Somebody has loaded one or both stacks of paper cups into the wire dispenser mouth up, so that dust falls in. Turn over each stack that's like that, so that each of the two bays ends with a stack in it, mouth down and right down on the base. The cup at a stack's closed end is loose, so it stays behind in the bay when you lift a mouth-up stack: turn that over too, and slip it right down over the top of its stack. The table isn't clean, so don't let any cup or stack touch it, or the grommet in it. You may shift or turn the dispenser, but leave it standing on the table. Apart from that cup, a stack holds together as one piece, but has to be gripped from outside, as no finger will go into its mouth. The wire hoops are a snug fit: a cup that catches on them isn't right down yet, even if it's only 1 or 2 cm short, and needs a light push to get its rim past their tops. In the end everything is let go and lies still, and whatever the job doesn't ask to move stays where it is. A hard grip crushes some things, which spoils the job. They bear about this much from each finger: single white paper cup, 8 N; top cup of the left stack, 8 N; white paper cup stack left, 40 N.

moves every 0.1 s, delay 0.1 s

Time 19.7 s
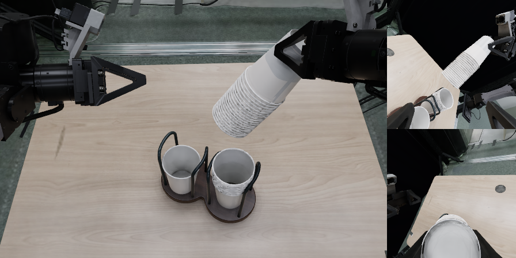C555 R533591346448556564585540535051 L477606350598517515522429433091

R514519488505489459500 L514580474556568549500
R515516491504493468500 L515583470562573554500
R512511495502495480500 L515583464561576556500
R506505498502496489500 L512582462558578556500
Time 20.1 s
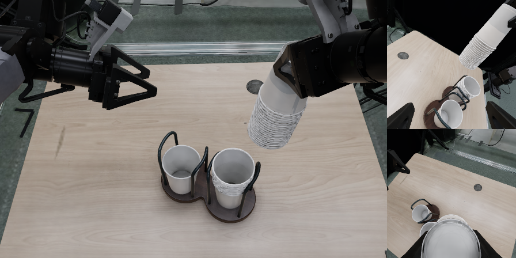C555 R533594343464569563588504546051 L481615355592538504521459411091

R503502499501497494500 L506576461549573552500
R502502498500498496500 L500568463538565546500
R502502497500499497500 L494555466522550534500
R502502497 L490541472507532521500
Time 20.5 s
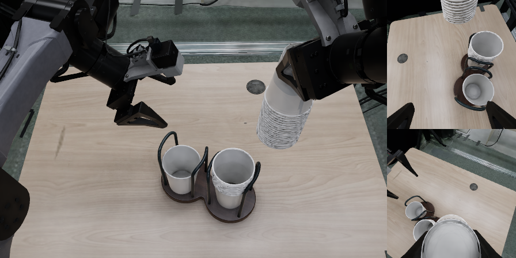C555 R534594344466570563588499548051 L487628350568573493478510403091

R502502497 L488529478496516511500
R502502497 L490523485492508506500
R501502497 L494520487490504503500
R501502497 L496519487489503502500
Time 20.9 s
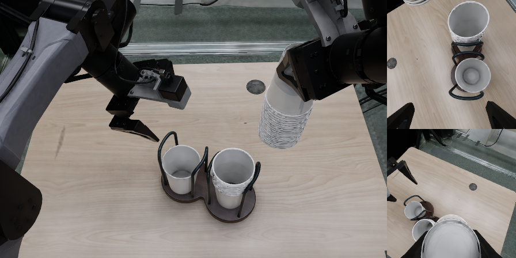C555 R534595344467570563587498548051 L485633347557582490459517411091

R501501498 L497518488489502501500
L497518488488501501500
L498516489489500501500
L499511491491500500500
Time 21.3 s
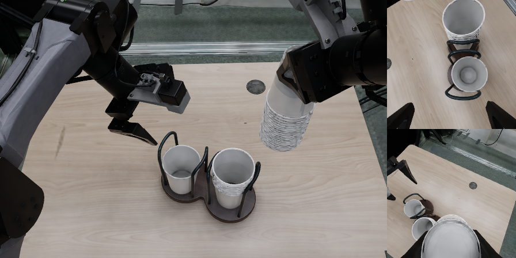C555 R535595343467571562587497549051 L484635346555582486457513411091

L500505493494500499500
L501501495497500499500
L501500496
L501500497
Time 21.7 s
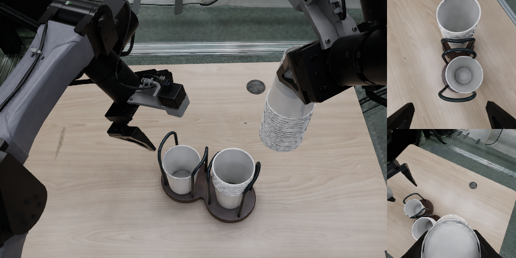C555 R535595343467571562587497549051 L483637344554582482457508410091

L501499499
L501497500
L501497501
L501498501
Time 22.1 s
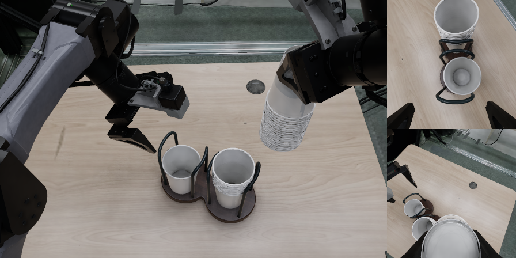C555 R535595343467571562587497549051 L483638344554582480457507410091

L501498501
L500498501
L500498501
L501498501
L501498501
L501498501
L500498501
L500498501
L500498501
L501505499501504500500
L501513497502509501500
L502527493502516502500
L503541490501521504500
L508549487498521505500
L513554486495519507500
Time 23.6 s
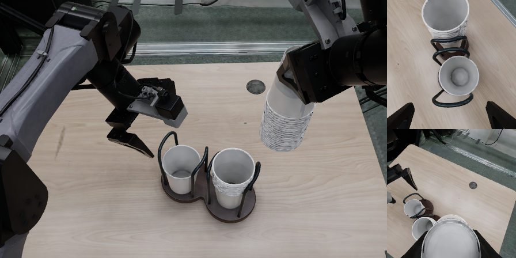C555 R535595343467571562587497549051 L483642342552582476447509416091

L517542485494514505500
L518529485494509503500
L514517487496506503500
L510513489497504503500
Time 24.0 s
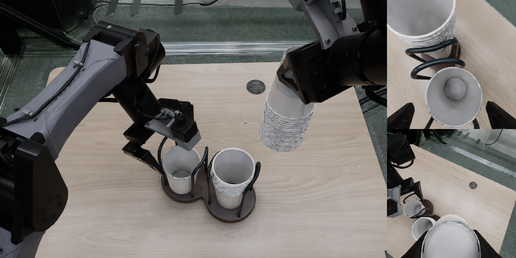C555 R535595343467571562587497549051 L488650337547582466436504423091

L506513492497503503500
L502513495497502503500
L500512497498501503500
L500512498498501503500
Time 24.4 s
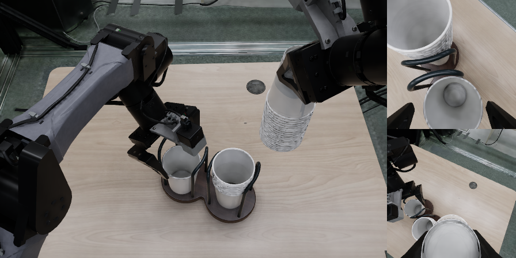C555 R535595343467571562587497549051 L490651336546581464434504425091

L500512498498501503500
L500511498498501503500
L500511499498501502500
L500510499
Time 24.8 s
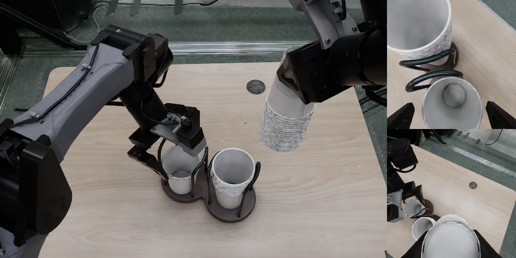C555 R535595343467571562587497549051 L490652335545581463434503425091

L499508499499501502495
L499504500500500502495
L499501500500500501491
L500500500500500500491
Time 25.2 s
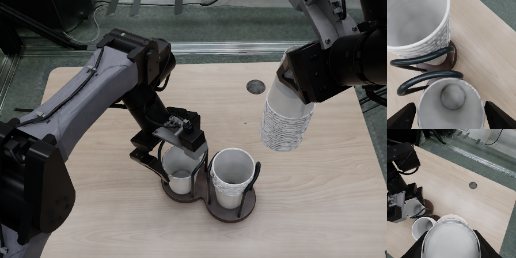C555 R535595343467571562587497549051 L490654335543582462434500425086

L500500500500500500491
L500500500500500500493
hold
hold
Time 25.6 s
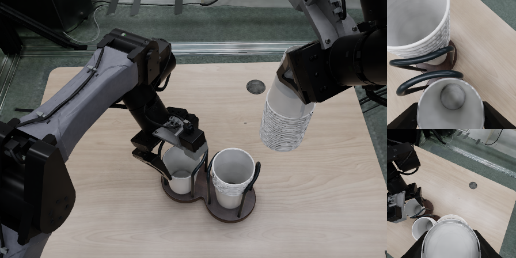C555 R535595343467571562587497549051 L490654335543582462434500425076

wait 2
L499499501
L498498501500499500500
L501496506501495499500
L503494510501491497500
L504493513500486497500
L505491515501482497500
L505488515502483498500
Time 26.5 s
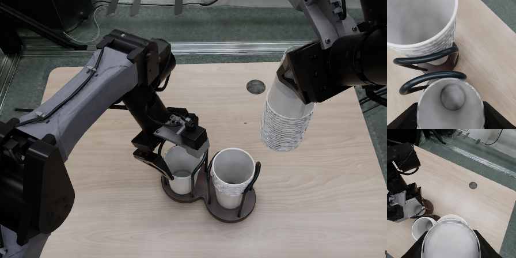C555 R535595343467571562587497549051 L491654335545581463438498421075

L504485516503484499500
L501482511502489500500
L497479504501492501500
L496475503502495500500
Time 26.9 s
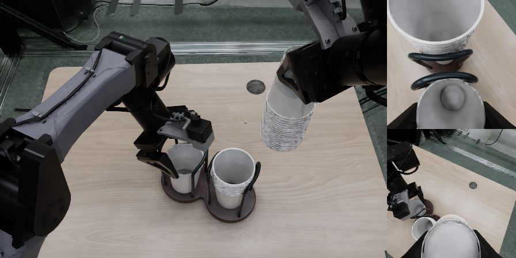C555 R535595343467571562587497549051 L492654336548581466448495415075

L496472502502496500500
L496469502503497500500
L496470500502497500500
L496469499502497499500
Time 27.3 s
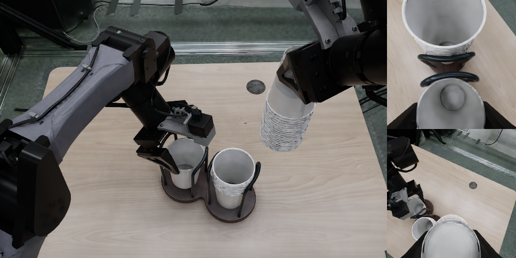C555 R535595343467571562587497549051 L493651338548582468449496414075

L497468500502497498500
L498462500504496497500
L498457501505494495500
L499451499506493494500
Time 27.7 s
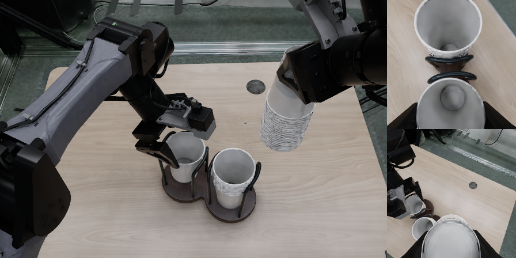C555 R535595343467571562587497549051 L493647338549582470450498413075

L499443498507493492500
L499436497509493491500
L500433497509492490500
L499436496508492490500
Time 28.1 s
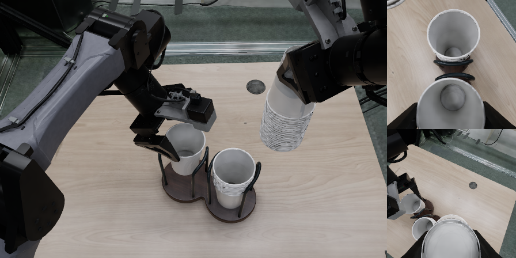C555 R535595343467571562587497549051 L493639339552582476454503411075

L499438496507492489500
L496444496504490491500
L494449496501487492500
L488454496494479493500
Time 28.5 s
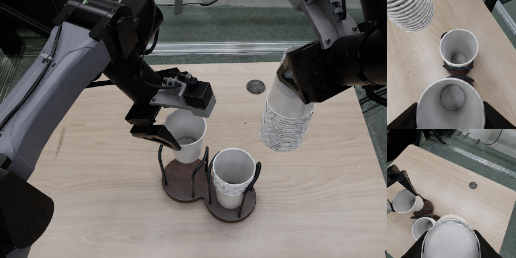C555 R535595343467571562587497549051 L494630339557581483460509409075

L484456494487473494500
R499500501 L476457494477462492500
R498500502501501499500 L470460493467455490500
R490499501 L464460492458449486500
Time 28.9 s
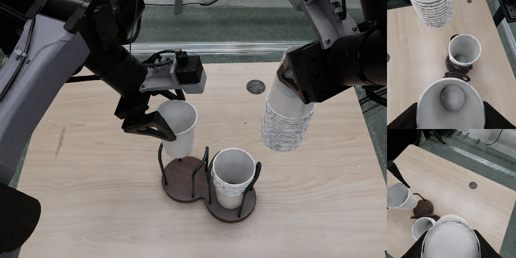C555 R535595343467571562587497549051 L489623340561578488486496401075

R481499501 L463458493453446482500
R469501500 L463456491449447477500
R461507501498502499500 L465453491449450473500
R457516503495503497500 L465450493453455468500
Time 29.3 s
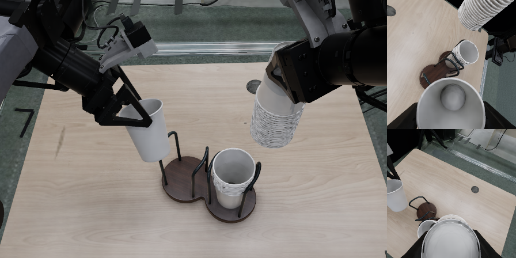C555 R528591341466568564586496551051 L476618342574567490534451420075

R455520504494504496500 L465449496457458464500
R457520504495505496500 L466448495467456458500
R458518502495505496500 L467446496477452455500
R459517502496505496500 L469445500490452457500
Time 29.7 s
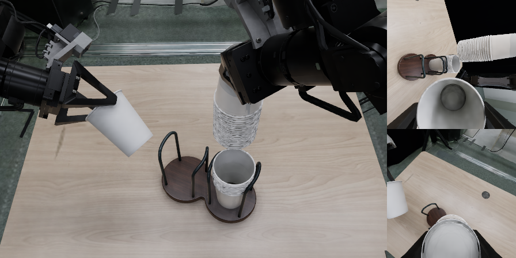C555 R512592342464569563585496552051 L462614342590543504543412478075

R458518502496505496500 L467438513502451459500
R459523505497505497500 L467443515505455461500
R461526507498505498500 L464448511505456461500
R471530507498505498500 L466446506508462465500
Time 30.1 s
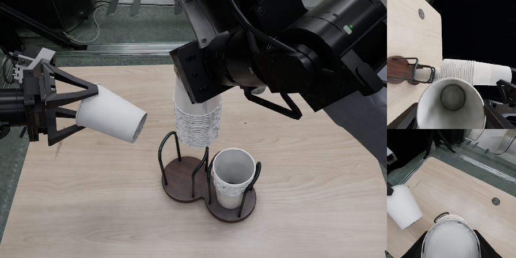C555 R497592342463568564585497552051 L457611343592527529528404502075

R478529508499505498500 L471442501512467470500
R485524506499504498500 L477443497513475476500
R490526505497503497500 L483446495513482481500
R493525504496502496500 L488449496514488487500
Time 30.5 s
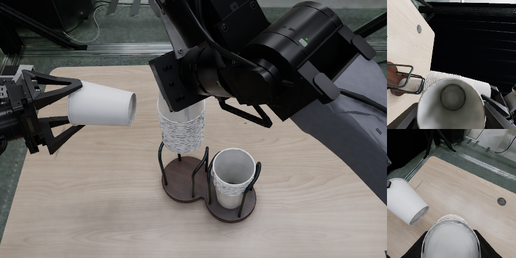C555 R492595342464568564586498551051 L452611344586514549508401513075

R493524504497502496500 L492453500515493494500
R493524504497502496500 L493461500514495498500
R494524505497502496500 L494468498513496500500
R494524505497501496500 L494471498513496501500
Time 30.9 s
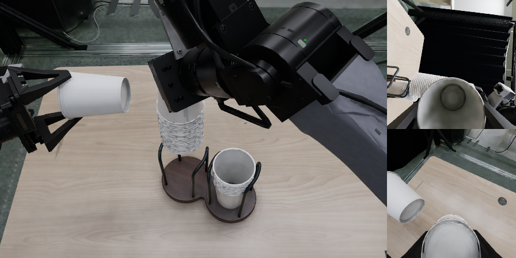C555 R492595341464568564586498550051 L451605344585506553499401512075

R494524505497501496500 L494473497513496501500
R494521504497501496500 L495476497512497502500
R495514504498501497500 L497483498509498501500
R497506502 L498492500505499501500
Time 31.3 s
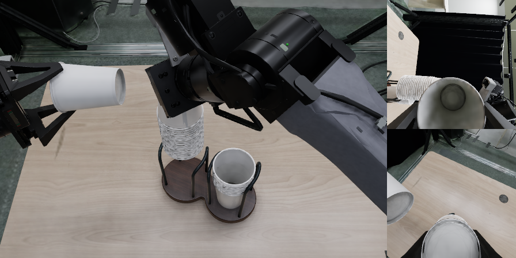C555 R491601342467571562587497550051 L450600343583501555499400504075

L499498501
R502493499
R502493499
R502493499
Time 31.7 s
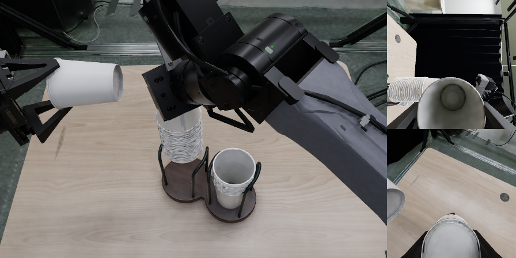C555 R490603343468572561587496549051 L449598343583499556499400500075

R502494499
R501494499
R501495499
R502496499
R502499499
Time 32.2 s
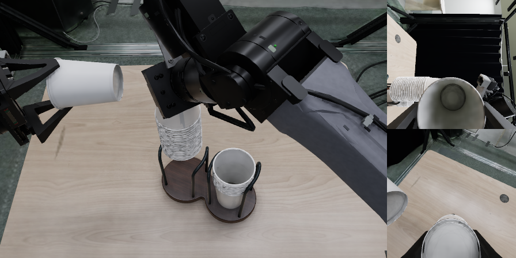C555 R490601343467571562587497549051 L449598343583499556499400500075

R502502498
R502502498
R502502498
R502502498
R502502499
R502502499
R502502499
R502502498
R503502497
R501500498501500501500
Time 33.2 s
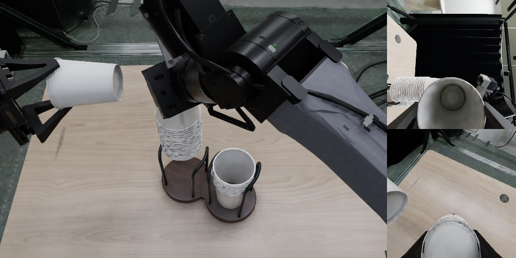C555 R490602343468572562587496549051 L449598343583499556499400500075

R499497500502500503500
R497498501503500504500
R495499503504500505500
R495502504505500505500
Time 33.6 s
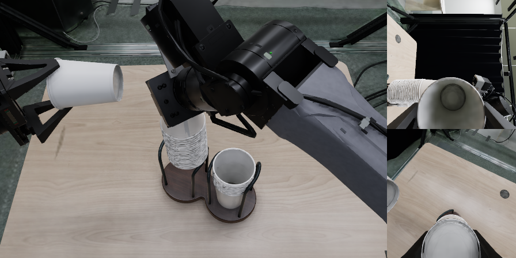C555 R491606342470574560587495549051 L449598343583499556499400500075

R494507505504500505500
R492510506503500504500
R491513507502500503500
R492515505500500501500
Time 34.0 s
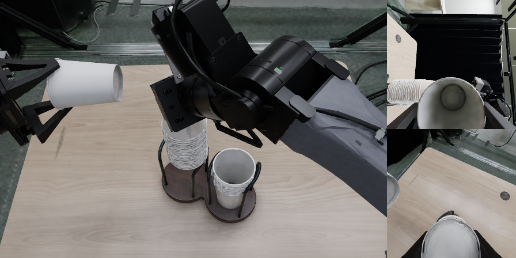C555 R492606341467570563587497549051 L449598343583500556499400500075

R495516502498499499500
R496516500497499498500
R497516500497499498500
R497515500497499498500
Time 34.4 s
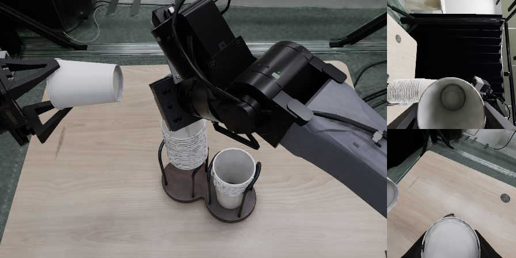C555 R492606342467569565587497548051 L449598343583500556499400500075

R497515500496499497500
R497515500496499497500
R497515500496499497500
R497515500496499497500
R497515499497499497500
R497514499497499498500
R497514500497499498500
R498514500497499498500
R498513500497499497500
